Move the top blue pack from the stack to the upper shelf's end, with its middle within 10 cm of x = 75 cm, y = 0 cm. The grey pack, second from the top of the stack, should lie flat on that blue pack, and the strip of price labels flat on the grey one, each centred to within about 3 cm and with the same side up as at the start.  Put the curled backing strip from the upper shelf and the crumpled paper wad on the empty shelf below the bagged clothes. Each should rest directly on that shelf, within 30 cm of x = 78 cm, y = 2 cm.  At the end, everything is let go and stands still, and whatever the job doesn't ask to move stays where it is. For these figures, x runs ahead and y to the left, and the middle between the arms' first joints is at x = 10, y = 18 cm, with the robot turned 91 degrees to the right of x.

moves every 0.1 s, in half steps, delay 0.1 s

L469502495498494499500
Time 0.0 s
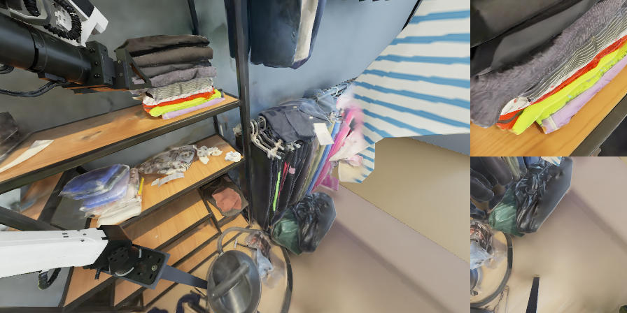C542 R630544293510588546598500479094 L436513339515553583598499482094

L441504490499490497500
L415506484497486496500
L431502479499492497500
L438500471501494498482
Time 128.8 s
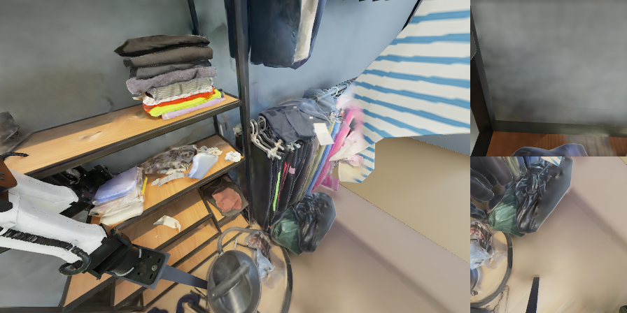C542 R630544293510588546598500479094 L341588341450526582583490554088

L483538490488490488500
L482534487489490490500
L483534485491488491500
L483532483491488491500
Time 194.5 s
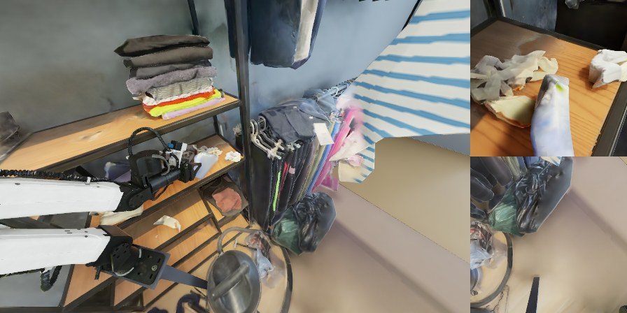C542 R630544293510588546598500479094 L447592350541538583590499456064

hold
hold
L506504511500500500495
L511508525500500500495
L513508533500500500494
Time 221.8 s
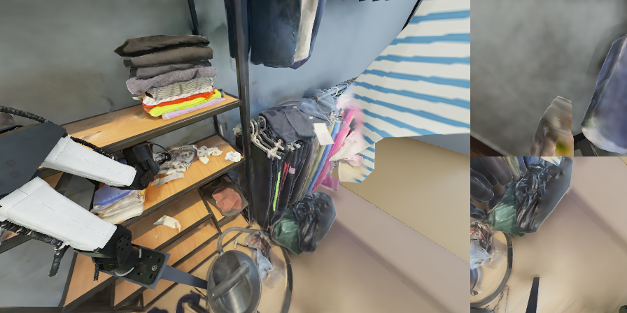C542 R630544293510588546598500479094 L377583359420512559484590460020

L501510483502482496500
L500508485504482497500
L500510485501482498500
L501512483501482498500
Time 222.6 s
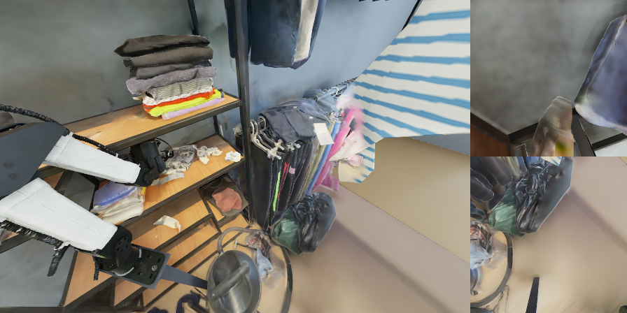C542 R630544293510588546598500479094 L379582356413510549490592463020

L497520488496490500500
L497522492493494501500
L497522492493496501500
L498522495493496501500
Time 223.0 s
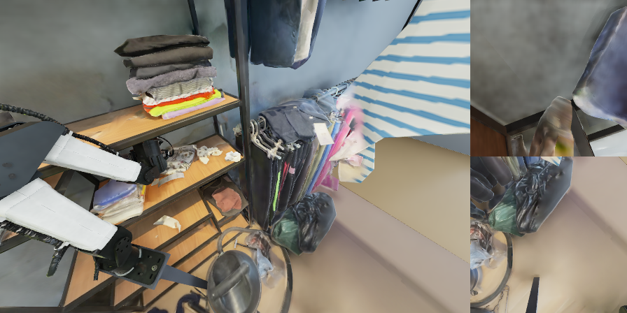C542 R630544293510588546598500479094 L379581355411510545492593464020

L498522495493496501500
L500520496493498501500
L499514497494498499500
L499508497
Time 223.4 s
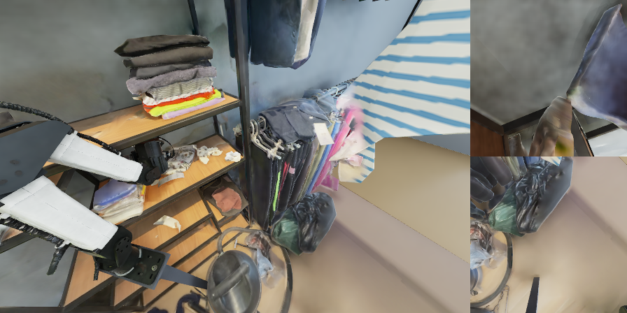C542 R630544293510588546598500479094 L379583355410510543492592462020

L499506497
hold
hold
L501496503
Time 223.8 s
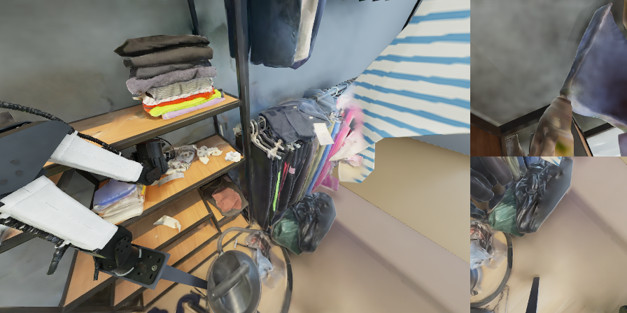C542 R630544293510588546598500479094 L379585354410512543493592460020

L501496503
L501494503
L499496502
hold
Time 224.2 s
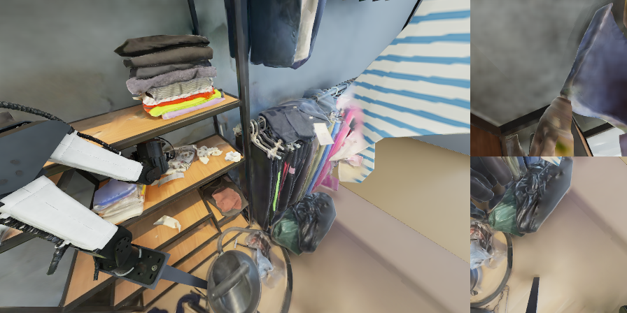C542 R630544293510588546598500479094 L379584354410512543493592460020

hold
L504488497506500507500
L504476495510500511500
L504472500509508513500
L499478497505514513500
L494484499502522510500
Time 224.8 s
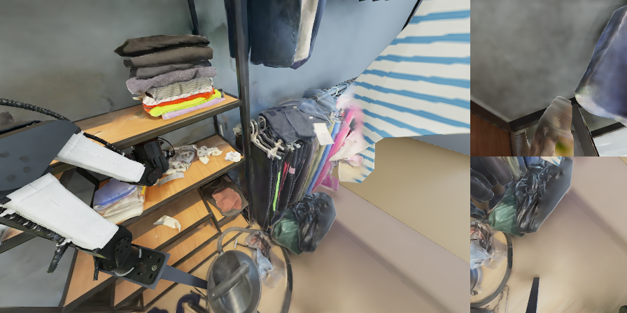C542 R630544293510588546598500479094 L379581355410506544489593464020

L491490509502528505500
L487498518502532501500
L484500521504534497500
L485502522505534494500
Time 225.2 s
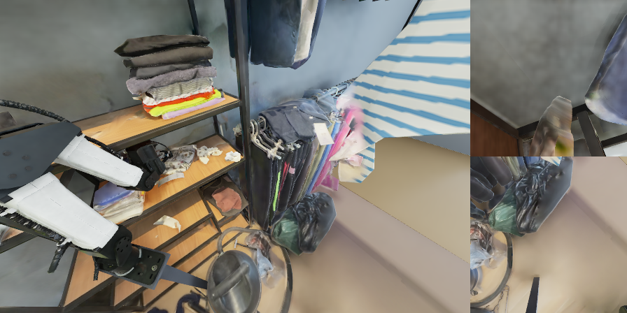C542 R630544293510588546598500479094 L378580356413504549485592465020

L490502522506532492500
L495502520504530491500
L497508516502528490500
L496512514501526489500
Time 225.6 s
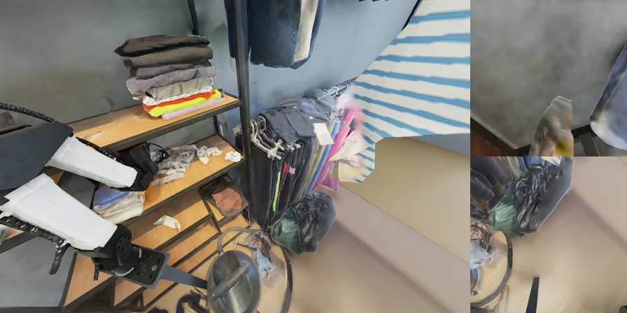C542 R630544293510588546598500479094 L375580359419507559484593468020

L495514511499524488500
L496516509499522488500
L499510506500518491500
L505506504501514494500
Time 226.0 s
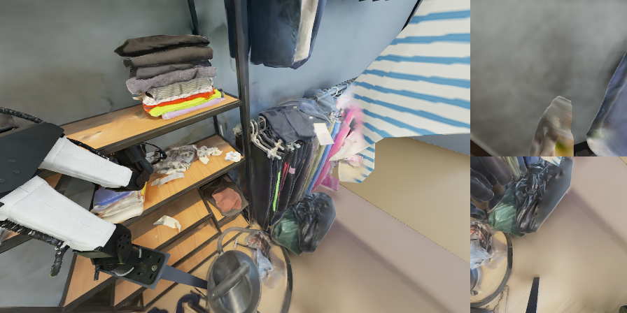C542 R630544293510588546598500479094 L373582361424511564486594468020

L506502501502512496500
L504498500504510497500
L504494497505508498500
L504494497505508498500
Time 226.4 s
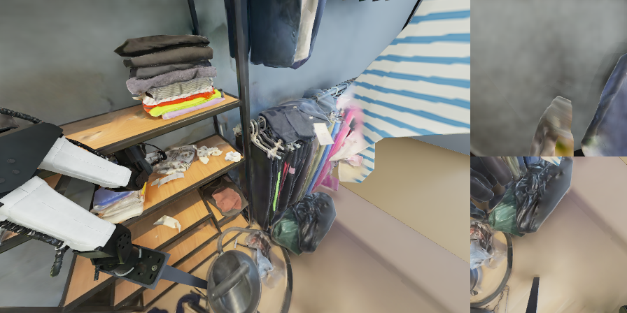C542 R630544293510588546598500479094 L373583362426513566487593467020

L502496496505506498500
L502498496
hold
L501494498
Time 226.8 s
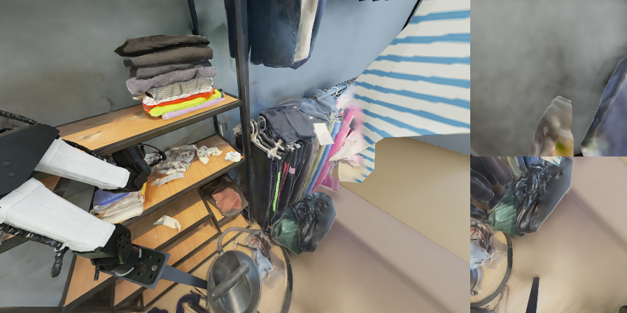C542 R630544293510588546598500479094 L373583361427513568487594468020

L500492500
L498492499
L498492499
L498496499
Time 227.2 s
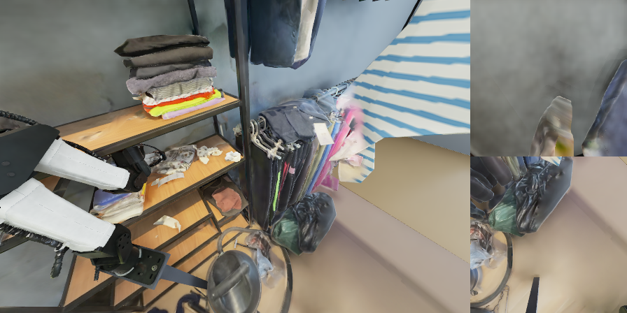C542 R630544293510588546598500479094 L374583361428512568487594469020

hold
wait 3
L498504499496500500500
L498506499493500501500
L499508502490500502500
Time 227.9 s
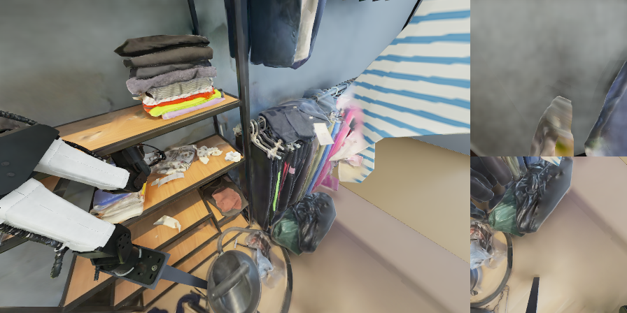C542 R630544293510588546598500479094 L374582361428512568487594470020

L499514502486500502500
L499518502481500502500
L499518502480500504500
L498516504480500504500
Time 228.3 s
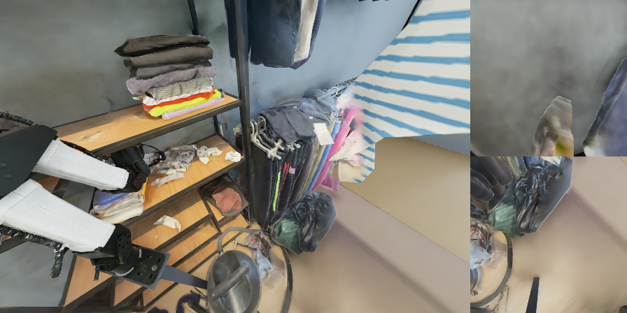C542 R630544293510588546598500479094 L373583361428512568487594469020

L497514505480500504500
L499514506482500500500
L499510506487498500500
L501506507489498499500
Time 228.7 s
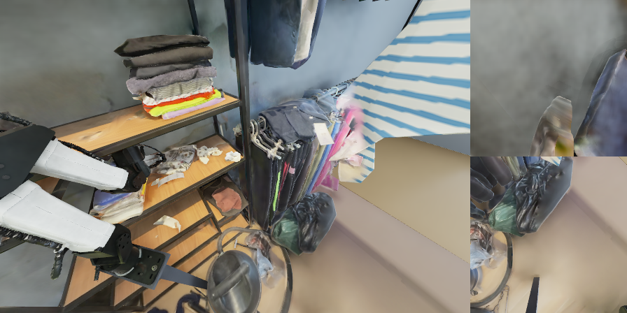C542 R630544293510588546598500479094 L373585360428517567487592463020

L500502509493498501500
L499498511
L499496511
L499496511
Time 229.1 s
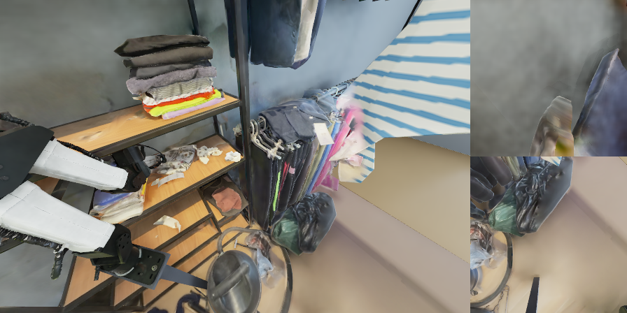C542 R630544293510588546598500479094 L373586360428518567487591461020

L499496511
L500496509
L500500504
hold
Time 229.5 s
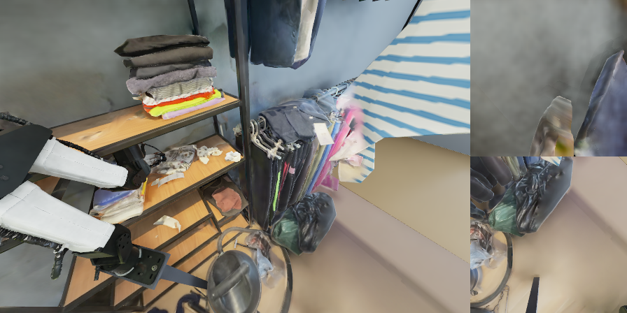C542 R630544293510588546598500479094 L373585361428518566487591461020

L498504499
hold
hold
hold
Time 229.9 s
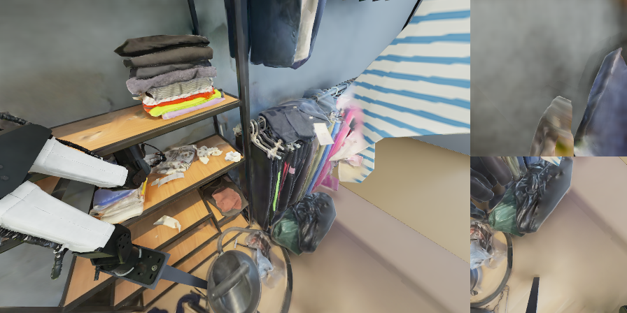C542 R630544293510588546598500479094 L373585361427519565488591460020

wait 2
L502504496
L503504495
L502504490497500501500
L501506487
L503506484496500500500
L504508482
L504508482
L504506482
L503504484
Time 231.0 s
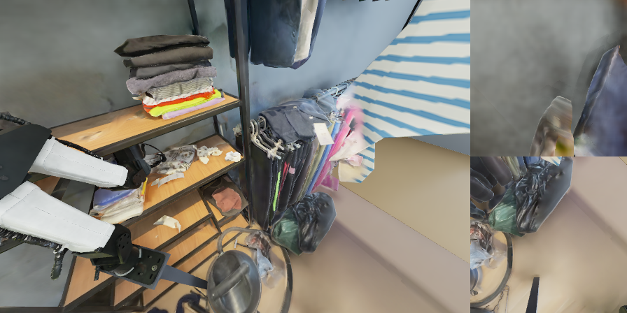C542 R630544293510588546598500479094 L372586360426519565488590459020

L505504485
L505506485
L505506485
L505506485
L502506490
L502504496
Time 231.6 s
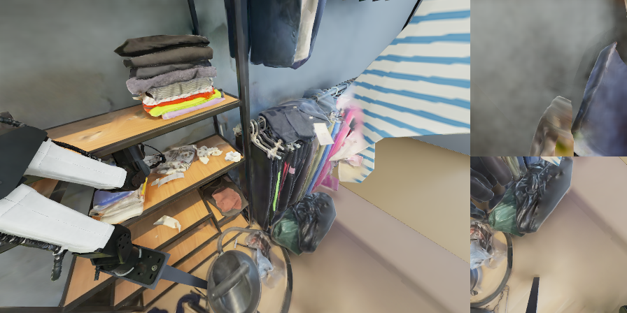C542 R630544293510588546598500479094 L373586359426519565488590459020

L501504498
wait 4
L499504502
L500508504
L500508504
L500508504
L500508504
L500506504
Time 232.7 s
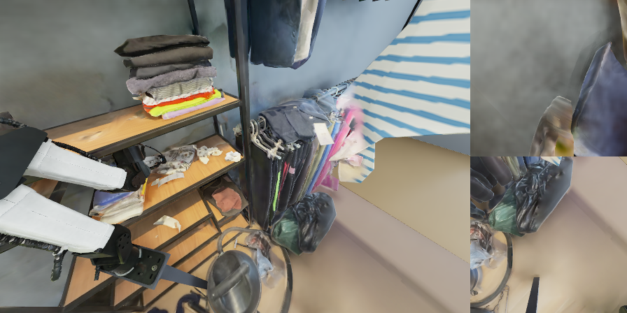C542 R630544293510588546598500479094 L373587358427520565488590458020

L498504504
hold
hold
hold
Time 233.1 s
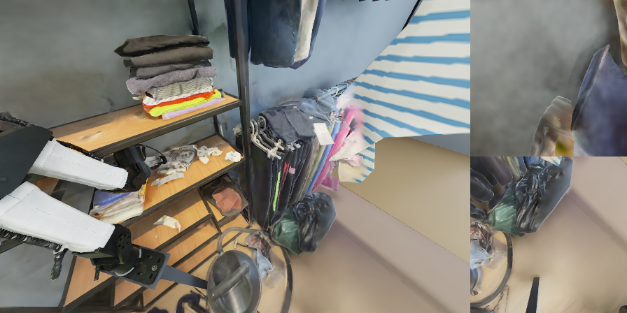C542 R630544293510588546598500479094 L373587359427520565487590458020

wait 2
L502500496500496500500
L503500493500492500500
L504500491500488500500
L505502489501486498500
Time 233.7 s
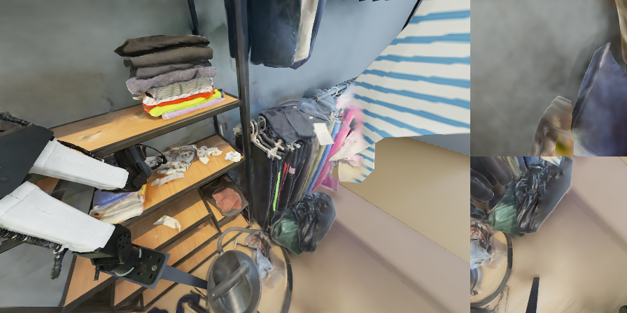C542 R630544293510588546598500479094 L373587358425519564487590458020

L503502488502484496500
L501504487502484496500
L501504487499484497500
L501504489499484497500
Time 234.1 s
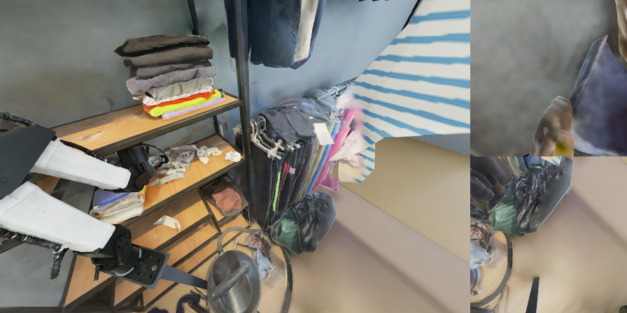C542 R630544293510588546598500479094 L374587357422518560490591459020

L502504490499484497500
L501504489499482497500
L501504494499486497500
L499504497496490498500
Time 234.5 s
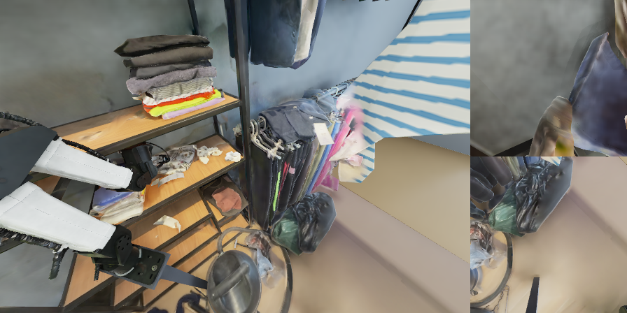C542 R630544293510588546598500479094 L375587355419518556493592460020

L498504499496492498500
L498504499496494498500
L499502502496496498500
hold
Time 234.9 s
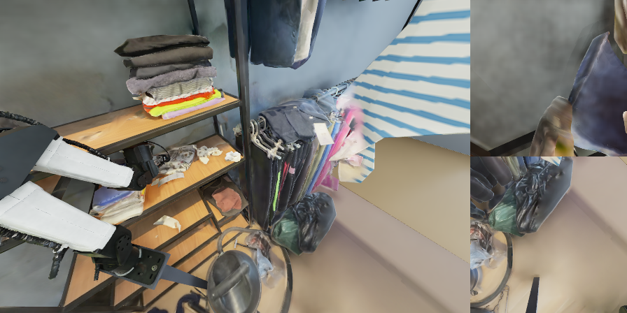C542 R630544293510588546598500479094 L375587355417518553494592461020

hold
hold
hold
hold
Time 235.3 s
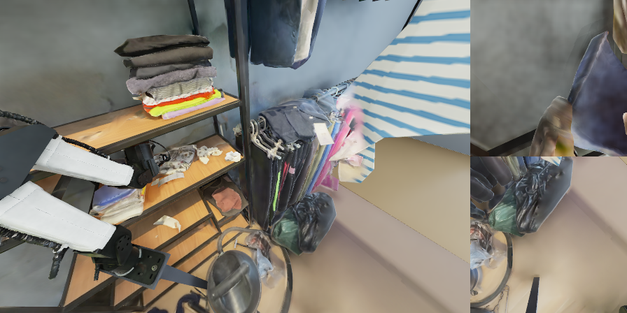C542 R630544293510588546598500479094 L375587355417519552495591460020

hold
L499496502501502503500
L496490503504504506500
L496484505505506509500
L494486508501512507500
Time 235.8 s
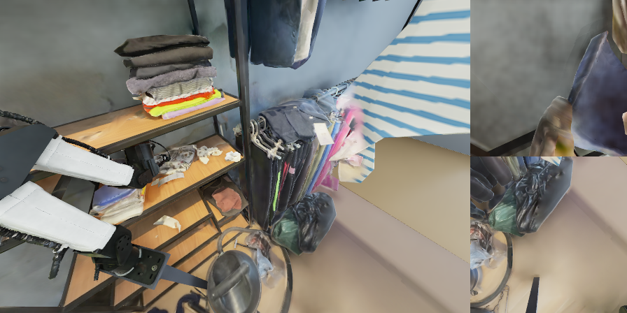C542 R630544293510588546598500479094 L375587355417518552494591459020

L492490512497516505500
L490494513495520502500
L487496514493524501500
L491496515494526499500
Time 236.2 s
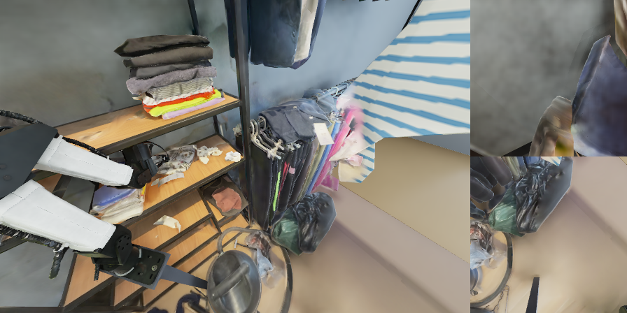C542 R630544293510588546598500479094 L373587357419519555491589456020

L495498515492528498500
L499500511490526498500
L501504507488522497500
L500506500488518497500
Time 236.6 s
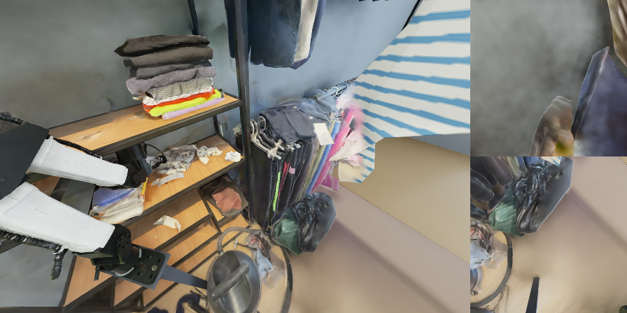C542 R630544293510588546598500479094 L372588358423523560489588453020

L500504496491514496500
L500500496495510497500
L502496496498508499500
L501496498500508500500
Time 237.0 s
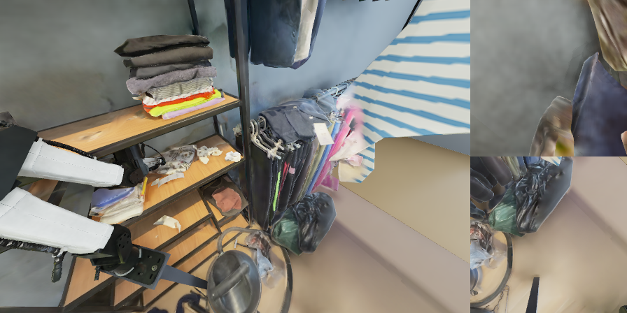C542 R630544293510588546598500479094 L372589358427528562489585449020

L499494497500506500500
L499494497500506500500
L498494499
L498494499
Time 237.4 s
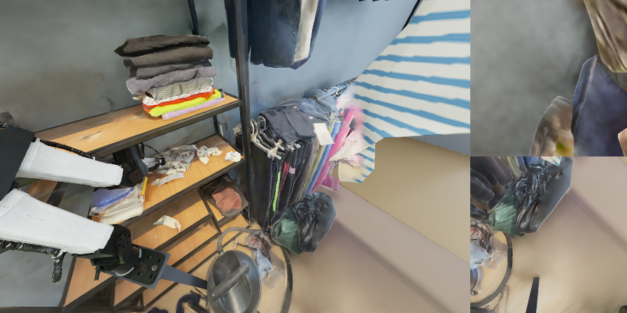C542 R630544293510588546598500479094 L372590358428529563489585448020

L498496499
L501496498
hold
hold
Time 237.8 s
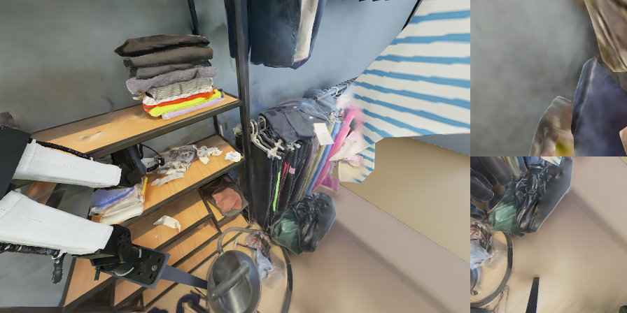C542 R630544293510588546598500479094 L372589358429530564488585448020

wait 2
L499496497502496501500
L501498494501494503500
L501498489498490504500
L500498485497488505500
L498500481496486505500
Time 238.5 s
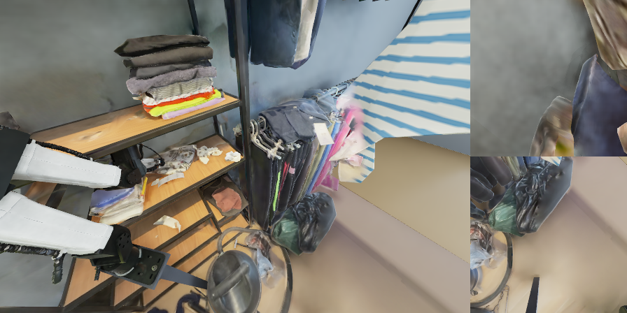C542 R630544293510588546598500479094 L372589357428530563488584447020

L500502480494484504500
L499504478494484504500
L501506478492482503500
L500504482495486502500
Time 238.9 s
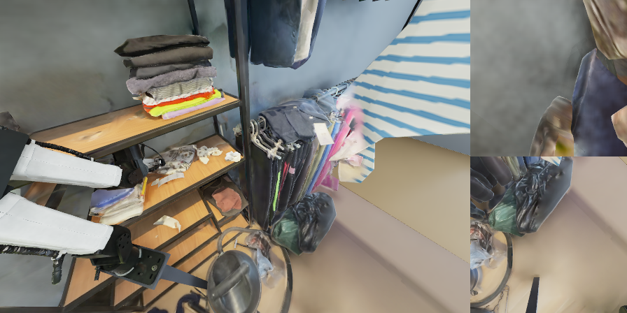C542 R630544293510588546598500479094 L372589356426529560488583446020

L498504486495488502500
L498504490497490501500
L499502493497492501500
L499502493497492501500
